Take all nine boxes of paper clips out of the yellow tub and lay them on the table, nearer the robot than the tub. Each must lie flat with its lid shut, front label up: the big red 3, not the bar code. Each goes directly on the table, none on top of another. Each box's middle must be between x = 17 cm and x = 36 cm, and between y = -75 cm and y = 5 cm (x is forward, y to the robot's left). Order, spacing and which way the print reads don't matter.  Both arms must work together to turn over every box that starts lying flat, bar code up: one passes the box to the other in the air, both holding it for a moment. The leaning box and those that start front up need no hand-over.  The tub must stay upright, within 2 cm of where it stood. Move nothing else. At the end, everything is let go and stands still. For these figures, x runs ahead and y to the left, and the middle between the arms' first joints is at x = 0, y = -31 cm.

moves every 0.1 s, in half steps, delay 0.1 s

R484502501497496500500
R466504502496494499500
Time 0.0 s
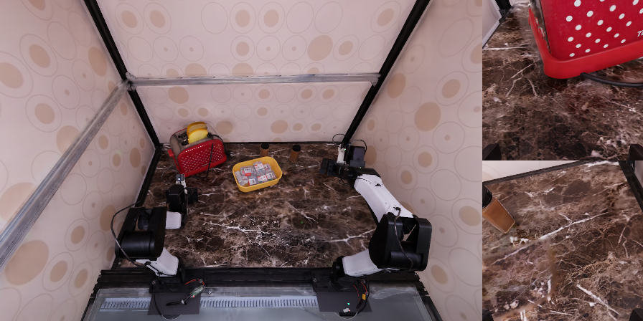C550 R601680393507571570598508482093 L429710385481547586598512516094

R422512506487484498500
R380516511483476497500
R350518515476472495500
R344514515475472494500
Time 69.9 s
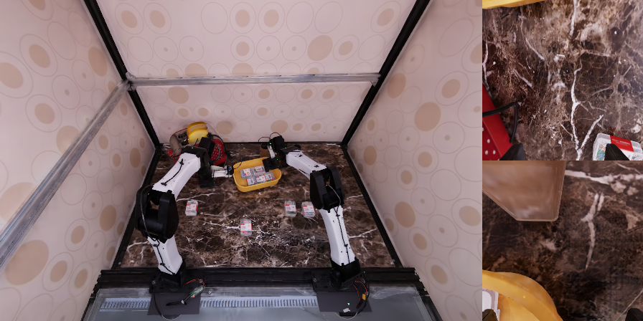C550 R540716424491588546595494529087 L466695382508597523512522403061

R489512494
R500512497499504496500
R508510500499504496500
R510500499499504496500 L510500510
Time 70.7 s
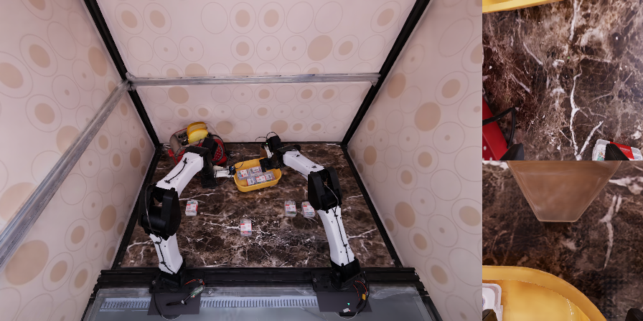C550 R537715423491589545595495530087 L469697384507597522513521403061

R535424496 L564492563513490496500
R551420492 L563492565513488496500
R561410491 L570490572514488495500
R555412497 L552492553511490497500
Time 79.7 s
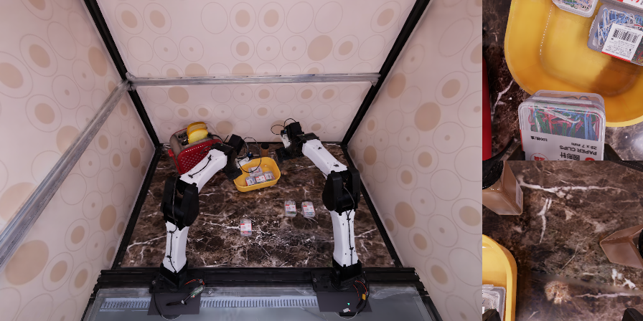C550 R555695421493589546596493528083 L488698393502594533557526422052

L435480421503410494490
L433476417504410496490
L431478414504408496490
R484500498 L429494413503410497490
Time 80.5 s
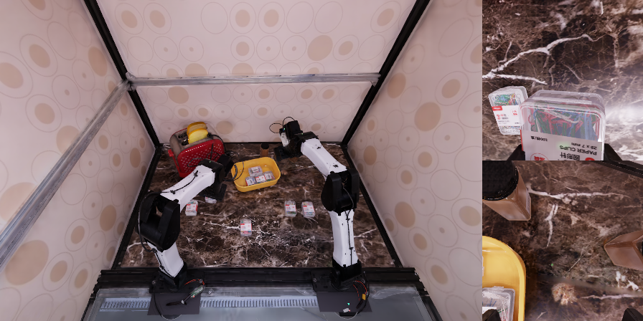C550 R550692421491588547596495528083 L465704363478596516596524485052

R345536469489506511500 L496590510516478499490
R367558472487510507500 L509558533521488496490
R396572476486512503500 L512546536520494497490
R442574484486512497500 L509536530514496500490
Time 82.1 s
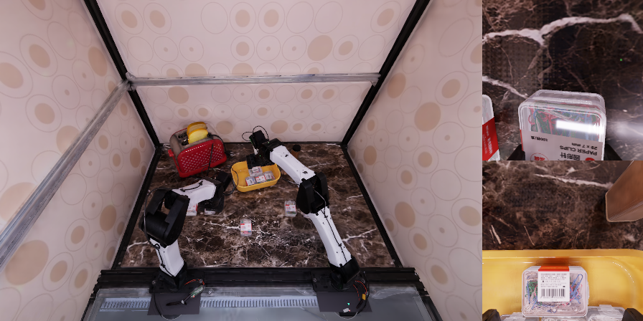C550 R518703416488590541597501525083 L462723363476595519597524500052

L501504499
L501504499
R496510499 L501496499499500501514
R494518497496498499500 L499486499499500501508
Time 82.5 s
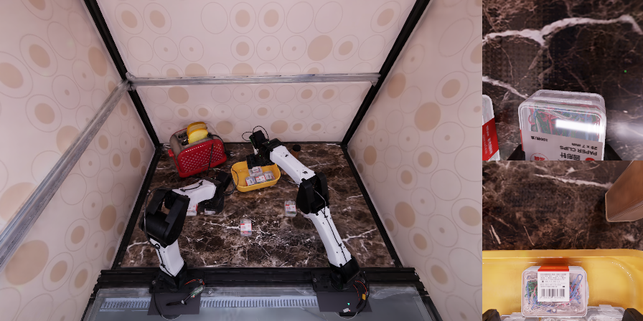C550 R518703417488590542597501525083 L462723363476595519597524500052

R490540496492498497500 L499474499499500501507
R485560496489498494500 L503464500
R486564494489498494500 L506434503
R490554493492498497500 L507408504501502496500
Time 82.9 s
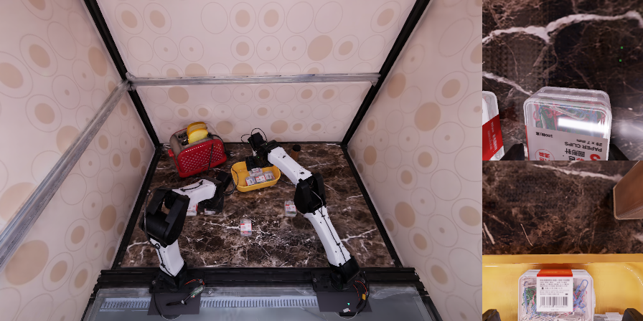C550 R517710417490592538597500525083 L461722362474595517597526500060

R496530493 L506408503503502494500
R497520497 L510398493510512487500
R497522500 L513394485513520482500
R496510501 L513414485509520483500
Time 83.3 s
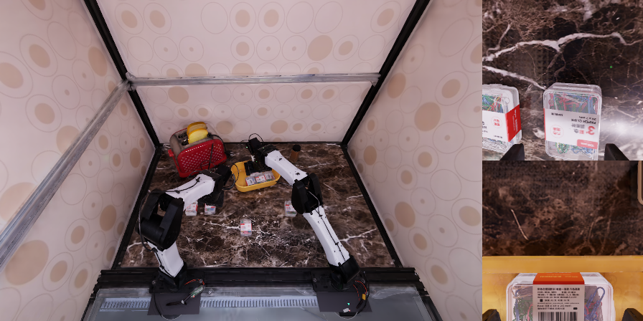C550 R517718415492594534597499526083 L462712364477595520597524500060

R494502506 L519424488512526478500
R494500503 L524436488512534475500
L530436485517540469500
R499496496 L530436485523542466500
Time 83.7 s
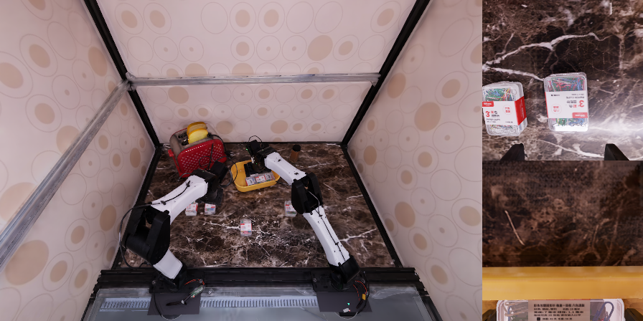C550 R516720416491593536597499526083 L464703362487595527598516491060

R499494493 L531442489525542465500
R499492493 L535446496526544464500
R500490492 L537448498525542465500
R502492490 L537450501526540466500
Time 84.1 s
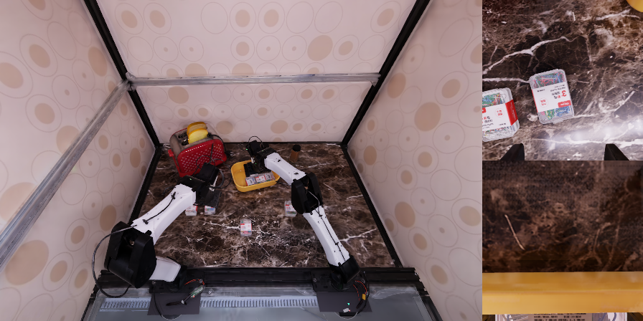C550 R516721417491593537597499526083 L467697359506593536597503476060

R500492492 L537450501524536471500
R502492490 L534452503524534474500
R500492492 L531454503523530475500
R502492493 L530454502522530476500
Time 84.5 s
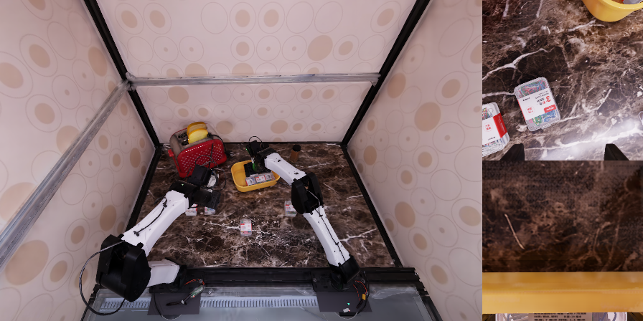C550 R516721417491593537597499526083 L470694359520589540593495464060

R500492494 L527456502520524481500
R500492497 L525456503520522481500
R500494500 L523458503519520482500
R499494501 L518462502516518485500
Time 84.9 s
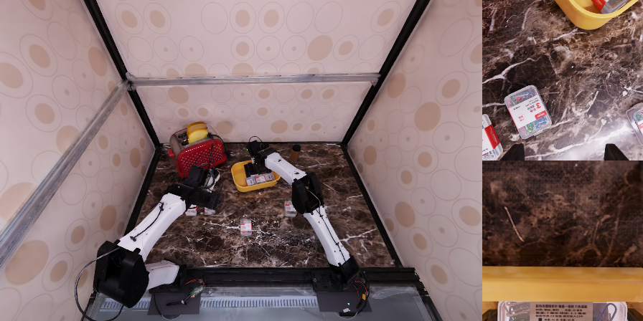C550 R517720415491593535597499526083 L472692358529586542590490457060

R499496504 L517464503516514488500
R499496504 L514466503514512489500
R499496504 L513468504514510489500
R499494504 L513466504514510492500
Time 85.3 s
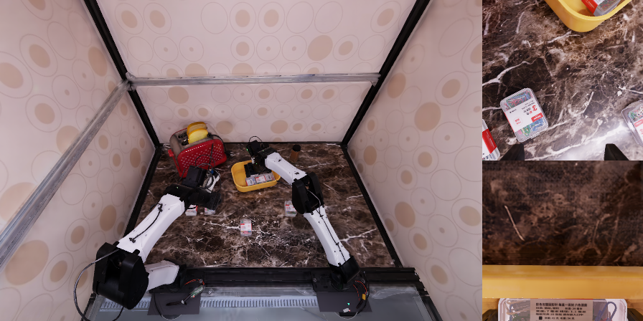C550 R517720415491593535597499526083 L473692358532585542589489455060

R499496504 L511468503514510492500
R497496503 L510470504513508493500
R497496503 L507480504509506494500
R499496504 L503492503
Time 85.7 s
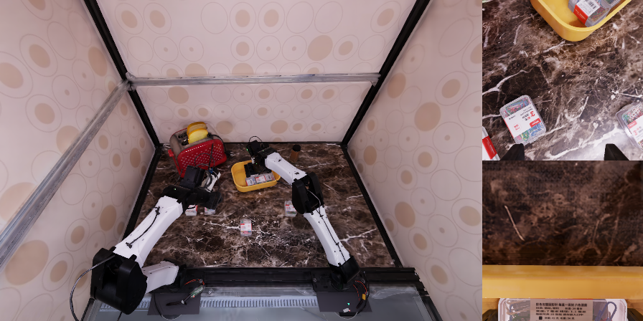C550 R517720415491593535597499526083 L474688359536582545587488451060

R497496503 L501498501
R497496503
R497496503
R497496503
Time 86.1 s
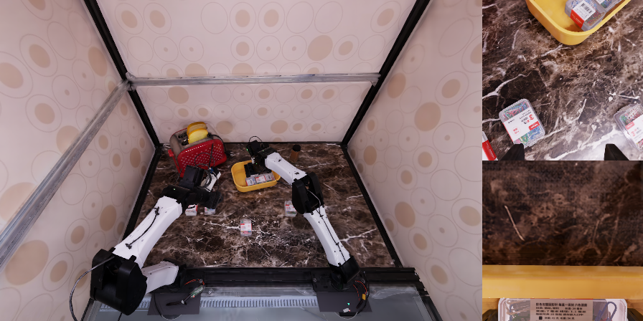C550 R517720415491593535597499526083 L474688359538581545586488450060

R497496503
R497496503
R499496504
R499498504
R499498504
hold
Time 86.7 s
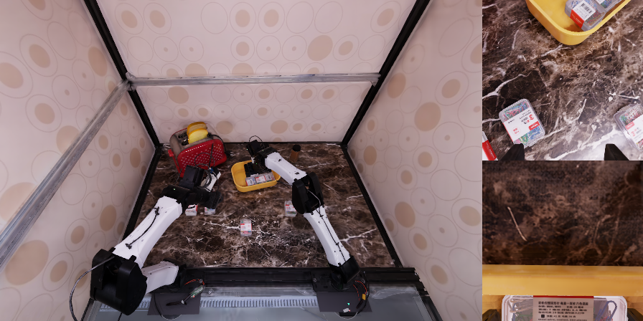C550 R516720415491593535597500526083 L474688359538581545586488450060

hold
R499502501500500500460 L500500500500498500512
R499504501500500500460 L500500500500498500512
R500506500500500500460 L500500500500498500507
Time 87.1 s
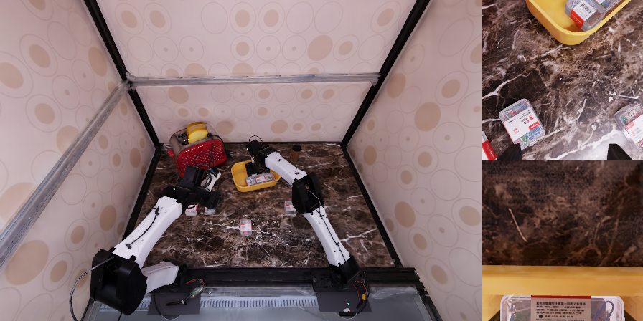C550 R516719416490593536597500526068 L474688359538581545586488450068

R500508500499500499460
R500494500503500500460
R500480500506500503490
R500458500506500503490 L506498503501504496500
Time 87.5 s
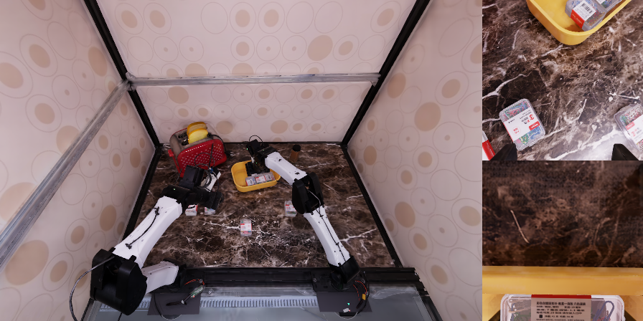C550 R516719416490593536597500526068 L474688359537581545586488450071

R501434499506500503490 L511496503506510492500
R500392497515500507490 L530494505514524480500
R499358493524500513490 L547492505523538469500
R498348466522502531490 L562484507532552458500
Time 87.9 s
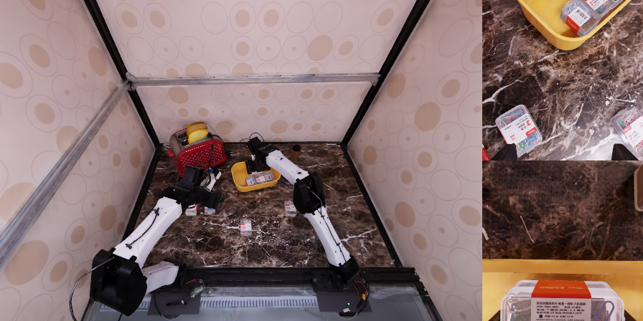C550 R516712415488592538596501526068 L476688360543578546583486447071

R492356449519504548490 L573472510539562451500
R490400432506506567490 L582462513545568446500
R481436429497506578490 L586460511548572443500
R477464428489506586490 L585462507549574441500
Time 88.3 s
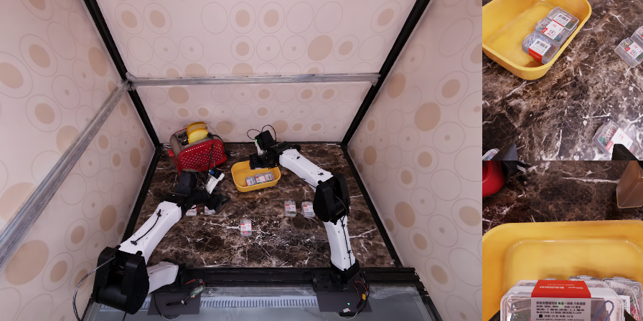C550 R517689404471584545595520525068 L485687361569559543565478427071

R477472430486506592490 L582458504550574440500
R476464435487506596490 L574454501552570441500
R471450433490506599490 L568450498552568444500
R469438433491504600490 L557452492549560450500
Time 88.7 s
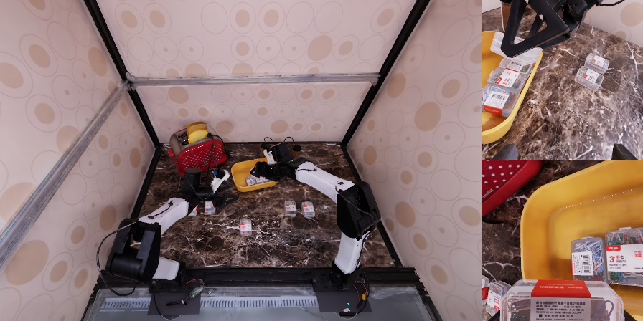C550 R517689389442572538581557515068 L497685364591531526534478408071

R470434432493504602490 L550454488543554455500
R476430432494504603490 L538458485536544465500
R480430430494504603490 L531464481529536472500
R483424436497504595490 L519470482521526482500
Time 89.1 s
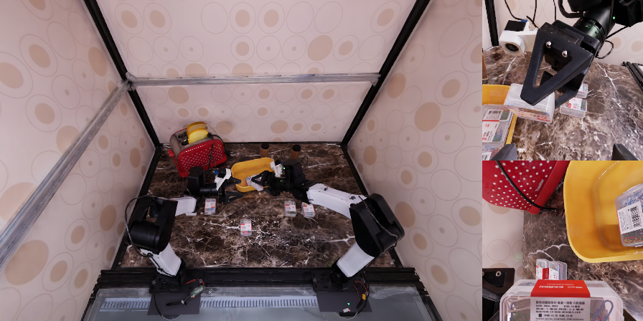C550 R516686375418544537549587503068 L504681365599508510511490401071

R485418439501502588490 L512478486514518489500
R487416452507502571490 L507486487509512494500
R489420460509500558490 L506496492503510497500
R496434479511500540490 L506502494500508500500
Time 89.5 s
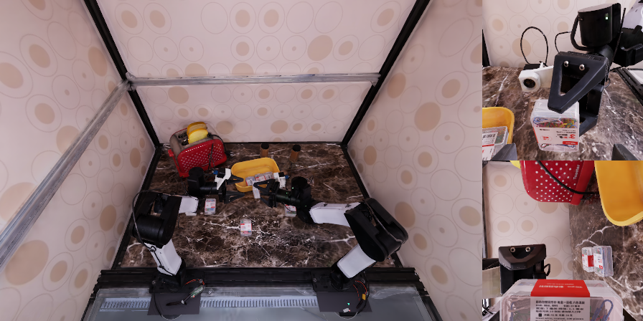C550 R516682366409516539515599495068 L505677364600502504504497400071

R502456490511502526490 L506504494499506499500
R504476496508502514490 L506504497
R504492496507502507490 L504504499
R504502496
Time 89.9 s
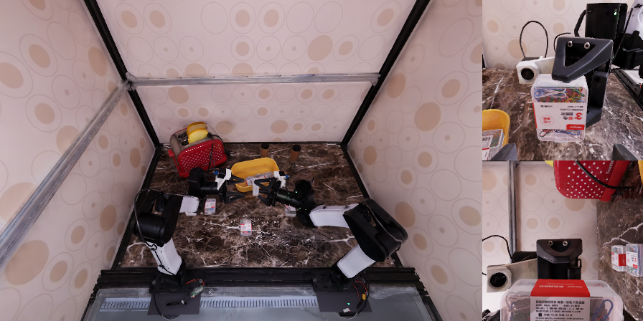C550 R515675365408503539502600498068 L506677363600501501501497400071

R506506494
R504506496
R501506499
R501504501
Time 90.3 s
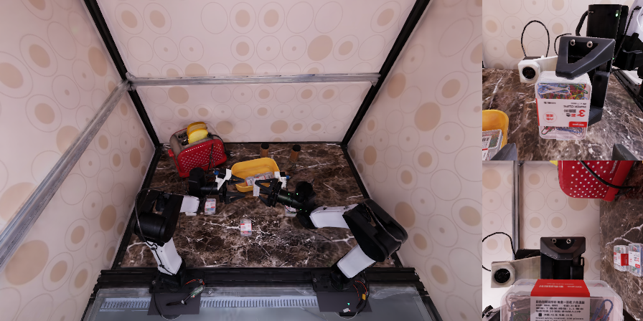C550 R516674364408501539501600500068 L506677363600501501501497400071

R500506503
R501508501
R500506500
hold
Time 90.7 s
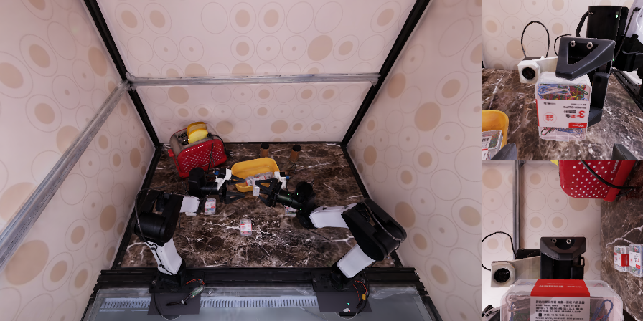C550 R516675364408500539500600501068 L506677363600501501501497400071

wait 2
L507500502
L513500502
L530502502500502500500
L540502503
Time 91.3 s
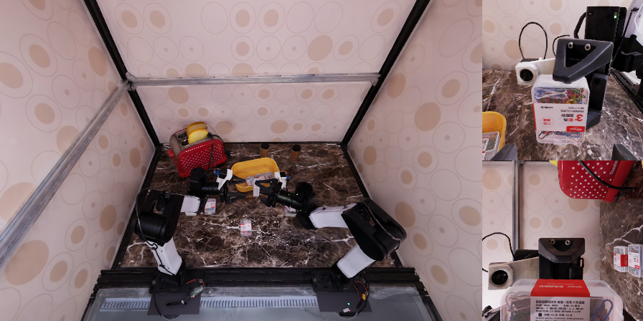C550 R516675364408500539501600500068 L508677362600501499499497400071

L537502506501500499500
L532502508
L525500509
L522498509501494499500
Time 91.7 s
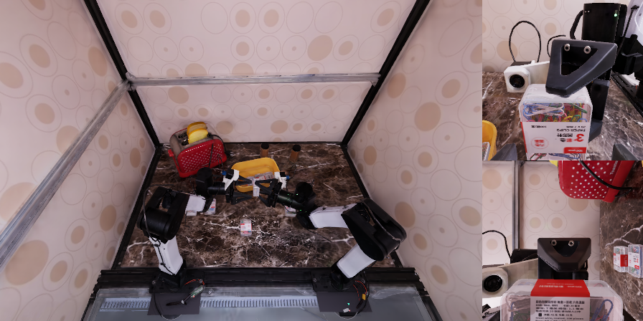C550 R516675364408500539501600501068 L514678362600501496496497400071

L521496507
L517498509
L514500509
L514500509
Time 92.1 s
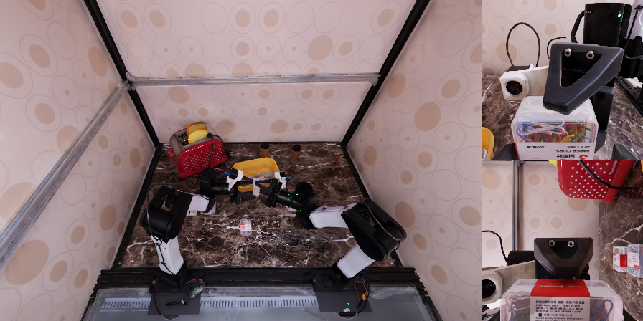C550 R516675364408501539501600501068 L518678362600500496497497400071

L514500509
L513498507
L507500507
L501500507
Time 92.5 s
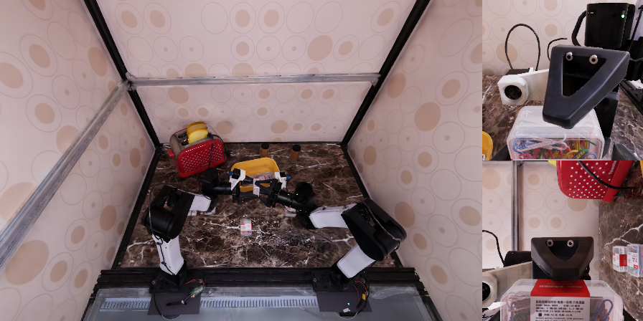C550 R516675364408501539501600500068 L520678362600500497497498400071

L498502507
L498502507
L500502506
L499502504
hold
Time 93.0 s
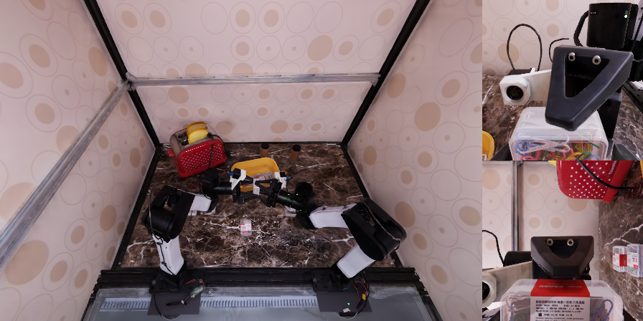C550 R516675364408501539501600500068 L520678362600500498498498400071

hold
hold
L500500500500500500460
L500500500500500500460
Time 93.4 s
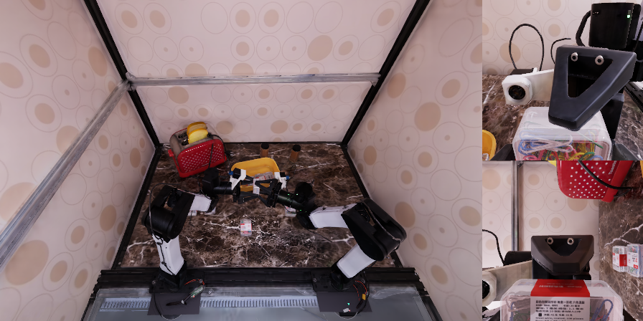C550 R516675364408501539501600500068 L520678363600500499499498400062

L500500500500500500460
L499500499500502500460
L499500499500502500460
L499500499500502500460
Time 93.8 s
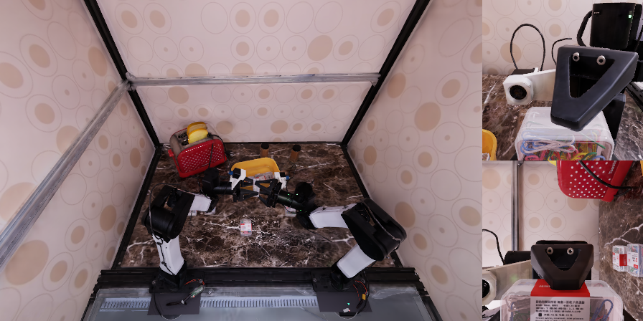C550 R516675364408501539501600500068 L520678363600500499499498400049

hold
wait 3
R500498503500500500514
R501498501500500500513
R501498501500500500512
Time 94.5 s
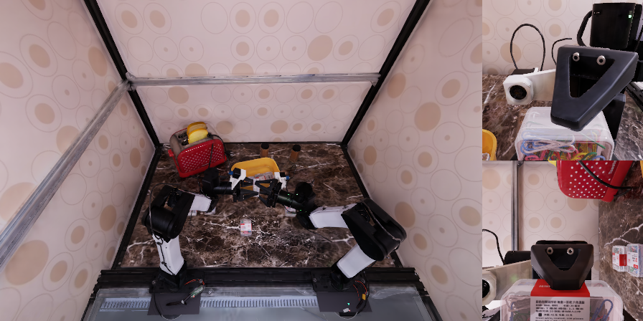C550 R516675364408501539501600500073 L520678363600500499499498400049

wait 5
R514498500
R527498499
R565502504500498494500 L484498498
R596510507497496489500 L469498500
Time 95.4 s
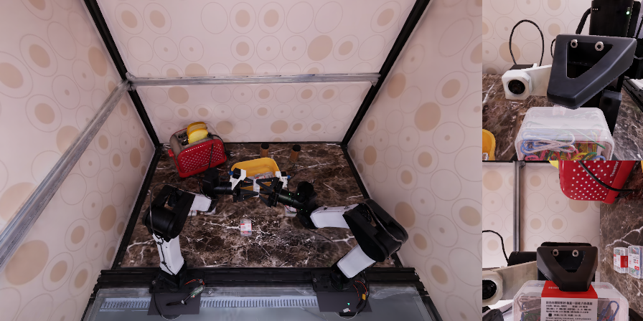C550 R518674365408501540501600501079 L520678363600500498498497400049

R609520523499492467500 L448510489487486513490
R599530530498484446500 L432522479474472528490
R577544537495478429500 L437532464461460540490
R569552536491474419500 L445544464454452550490
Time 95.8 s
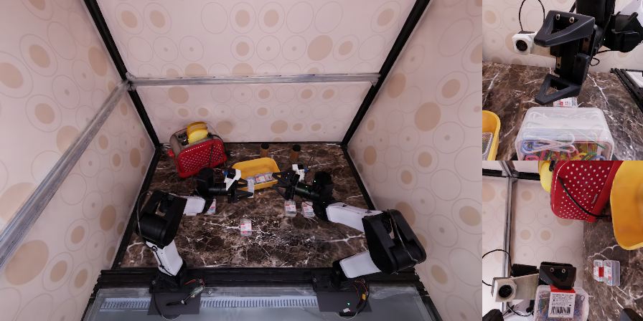C550 R536672373411512544516599505079 L513678361600506505506491401049

R567574526486474414500 L452572468443446559490
R573592524479476409500 L452596468431442564490
R583600525477480405500 L454604464428442567490
R589596523479482403500 L450596462430440568490
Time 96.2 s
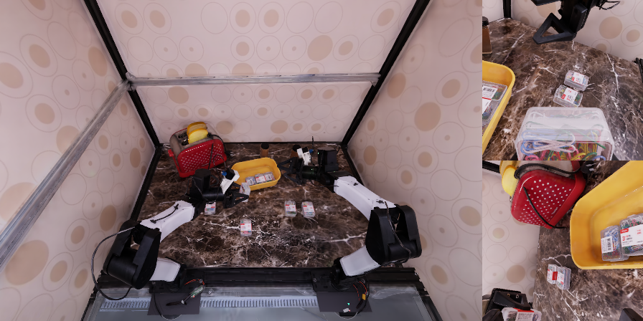C550 R544672385419544540551585511079 L507681357592531524533475409049

R592588517480484405500 L447578468434438567490
R594580523482484406500 L442564469438438566490
R600574528483486408500 L438562468440436564490
R604570533484488409500 L434562464438434566490
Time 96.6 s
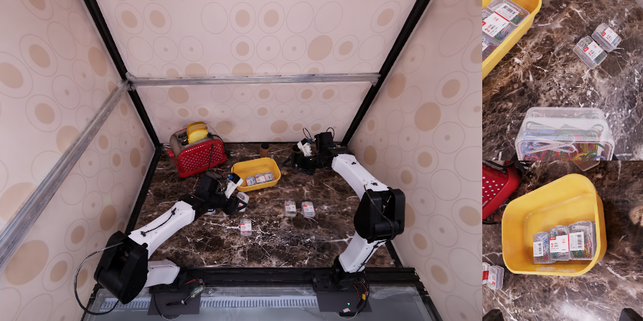C550 R555679394444575535582555514079 L502690352570565530562465430049

R601564530486490414500 L433566459438434566490
R596558530486490419500 L430570456437434567490
R577548520485492436500 L426574452438434568490
R561542511487496452500 L423572449441436568490
